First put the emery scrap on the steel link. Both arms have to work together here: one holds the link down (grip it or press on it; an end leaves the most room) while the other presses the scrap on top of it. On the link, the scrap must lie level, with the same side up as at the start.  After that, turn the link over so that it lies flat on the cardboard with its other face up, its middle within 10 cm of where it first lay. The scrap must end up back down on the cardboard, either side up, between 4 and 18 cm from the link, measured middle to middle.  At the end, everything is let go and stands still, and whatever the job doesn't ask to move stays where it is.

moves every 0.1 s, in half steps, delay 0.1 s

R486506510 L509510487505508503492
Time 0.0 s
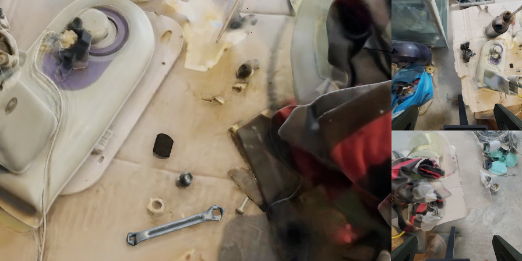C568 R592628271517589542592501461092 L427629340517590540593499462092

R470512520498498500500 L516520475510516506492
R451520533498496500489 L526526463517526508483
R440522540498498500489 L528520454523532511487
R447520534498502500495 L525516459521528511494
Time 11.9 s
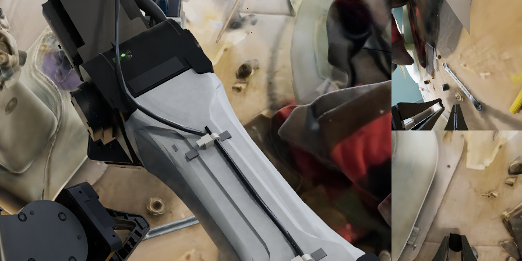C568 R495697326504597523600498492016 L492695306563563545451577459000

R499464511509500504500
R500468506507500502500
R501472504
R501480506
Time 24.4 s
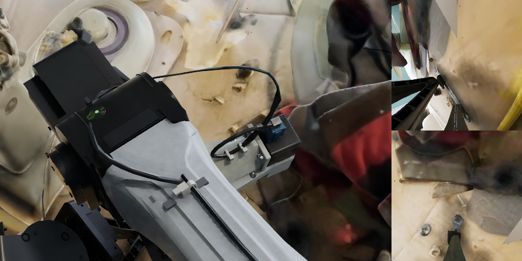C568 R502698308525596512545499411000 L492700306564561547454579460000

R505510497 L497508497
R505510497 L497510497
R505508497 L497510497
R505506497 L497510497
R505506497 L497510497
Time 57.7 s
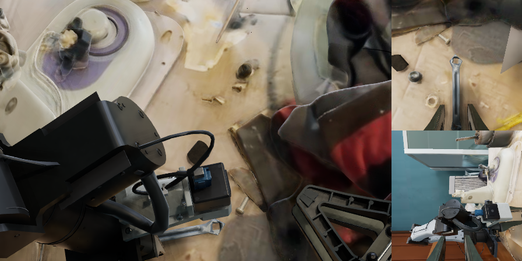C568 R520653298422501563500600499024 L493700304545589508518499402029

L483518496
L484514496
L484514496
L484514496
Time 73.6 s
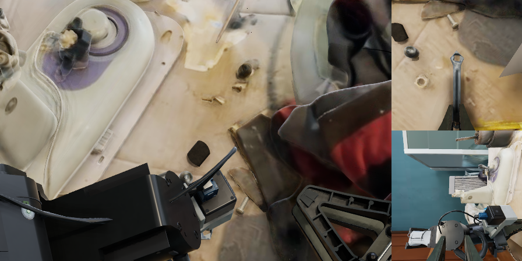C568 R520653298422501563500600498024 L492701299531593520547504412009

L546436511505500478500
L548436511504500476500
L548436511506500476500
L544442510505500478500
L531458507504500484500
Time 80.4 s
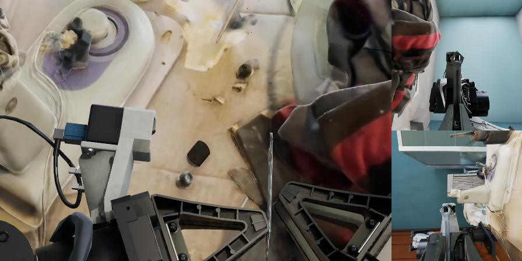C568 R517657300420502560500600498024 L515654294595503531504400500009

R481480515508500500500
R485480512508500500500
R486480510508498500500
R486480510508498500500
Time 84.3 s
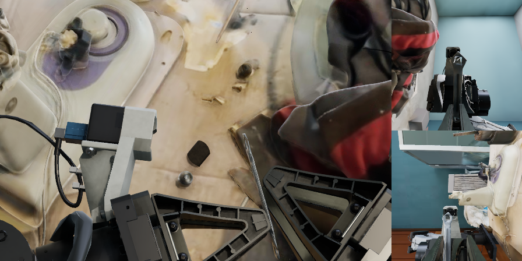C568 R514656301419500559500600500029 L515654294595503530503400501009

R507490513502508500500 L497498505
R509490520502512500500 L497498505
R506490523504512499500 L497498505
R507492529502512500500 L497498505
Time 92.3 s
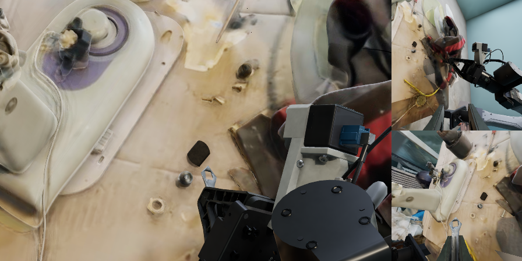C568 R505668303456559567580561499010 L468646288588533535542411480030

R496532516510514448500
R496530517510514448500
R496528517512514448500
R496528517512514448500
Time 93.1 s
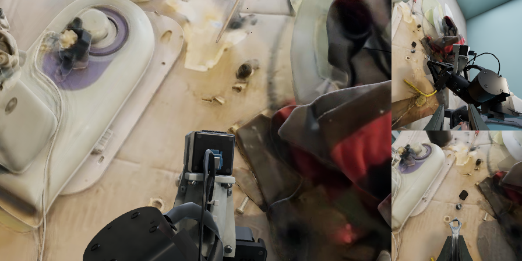C568 R500686304496571571599511495010 L468646288588534534542412479030

R501536512511508477500
R499532513509506487500
R499526511507504494500
R500530502505504495500
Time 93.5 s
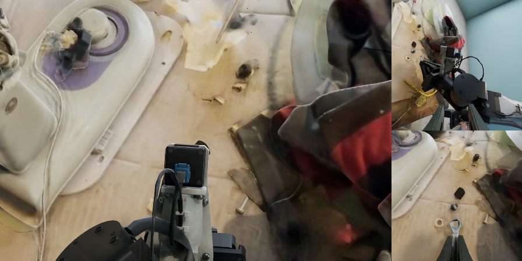C568 R500693306505568573600500493010 L468646288588534534542412479030

R505532495
R510534489
R509532487
R507528488
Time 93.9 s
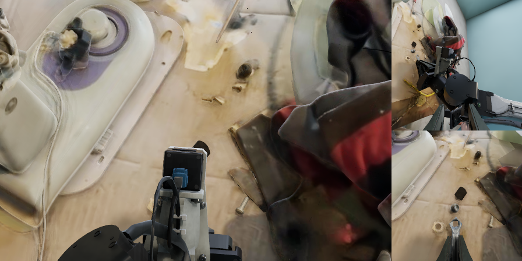C568 R500697307506567574600500492010 L468646288588534534542412479030

R504524491
R504520491
R504516491
R504512491
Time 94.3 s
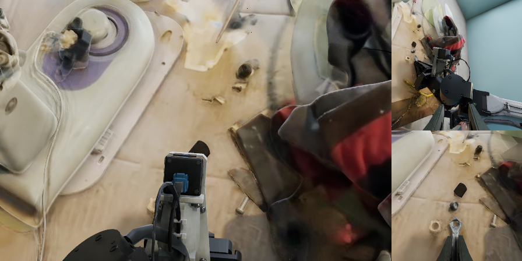C568 R500700307506567574600500492010 L468646288588534534542412479030

R504508491
R504508491
R504508491499500496519
R504508491499500496519
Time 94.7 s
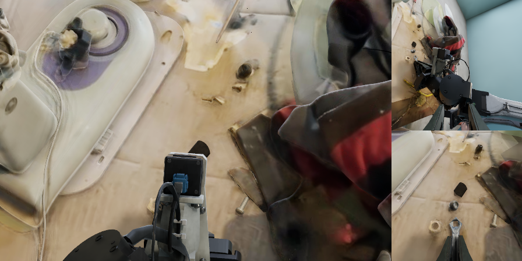C568 R500700307507567574600499492018 L468646288588534534542412479030

R504508491500500498510
R502508493
R502506493
R503508495
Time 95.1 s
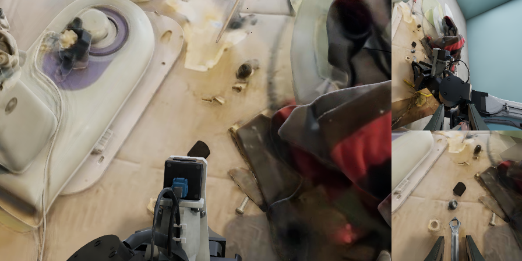C568 R500700307507566575600499491028 L468646288588534534542412479030

R501502496
R501498496
R500492498
R498484499500500502500
R495472503
R493462504
R493452504
R492442508504500507500
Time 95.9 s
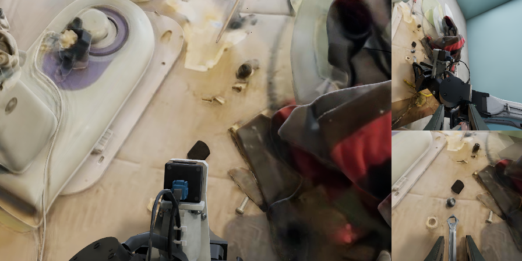C568 R501700305509567574600496491028 L468646288588534534542412479030

R487426514506500509500
R482412519509500512500
R492390518510492514500
R504374516510484516500
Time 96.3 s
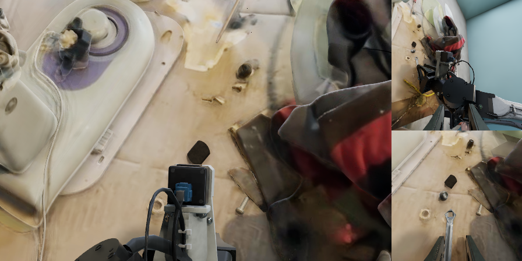C568 R503696303511570571599492492028 L468646288588534534542412479030

R506390515510484514500
R526406506507480511500
R546428493499474504500
R552426487497472503500
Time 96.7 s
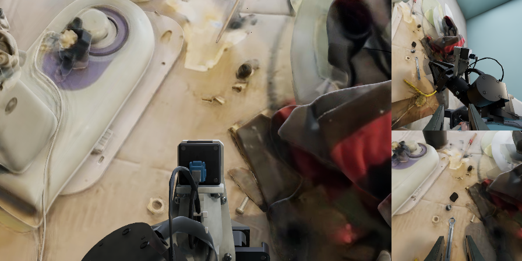C568 R505683303502568573600497500028 L468646288588534534542412479030

R547414488499468504500
R540418488500466506500
R536426487500466506500
R520444491501472506500
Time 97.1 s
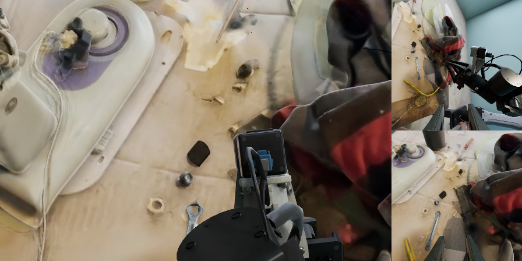C568 R515673300494571571599497511028 L468646288588534534542412479030

R514450490503476505500
R514456490501478506500
R519454493501482506500
R514452497504484507500
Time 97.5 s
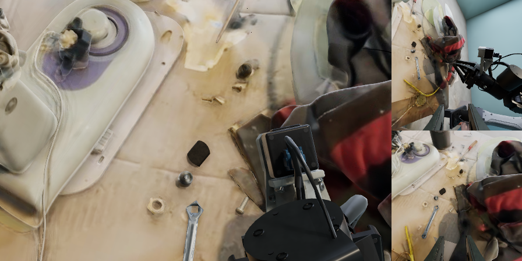C568 R519669298487572568598497521028 L468646288588534534542412479030

R508452500506486507500
R503452503508490508500
R503450505508490508500
R505446505508492508500
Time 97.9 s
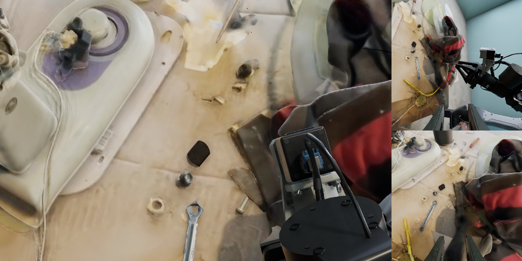C568 R521668297484574565596497526028 L468646288588534534542412479030

R508442506510492508500
R508436508513492509500
R505438511513492509500
R499442513513494509500
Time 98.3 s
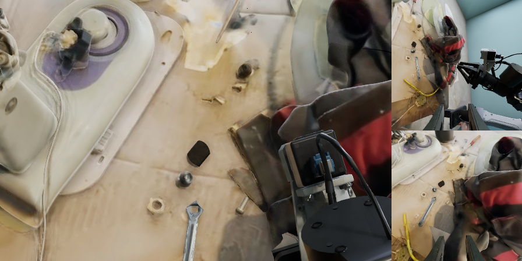C568 R524668295483575564596497529028 L468646288588534534542412479030

R495444514513496509500
R496444516513498509500
R498444515513498509500
R498444515513498509500
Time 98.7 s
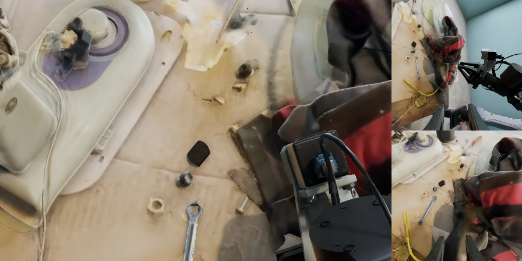C568 R523667295482575564595497531028 L468646288588534534542412479030

R497452513511498510500
R498472507505498505500
R498492500
hold
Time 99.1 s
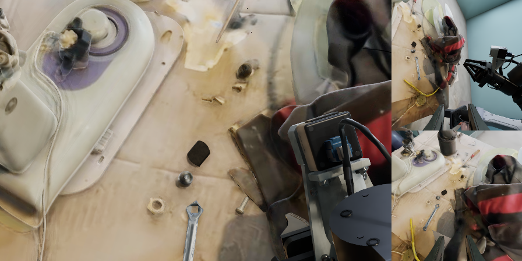C568 R523661297479571567595499531028 L468646288588534534542412479030

hold
hold
hold
hold
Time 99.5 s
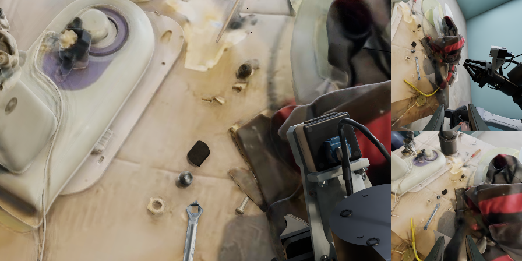C568 R523661297478571567595499532028 L468646288588534534542412479030

hold
hold
hold
hold
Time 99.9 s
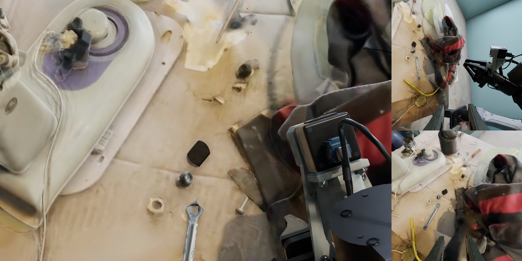C568 R523661297478571567595499532028 L468646288588534534542412479030

hold
hold
hold
hold
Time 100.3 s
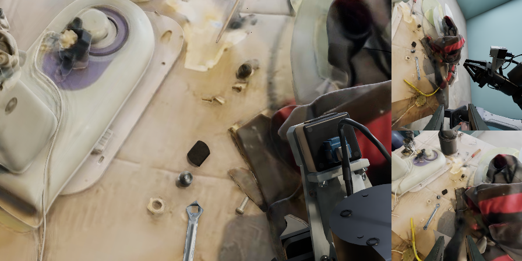C568 R523661297478571567595499532028 L468646288588534534542412479030

done
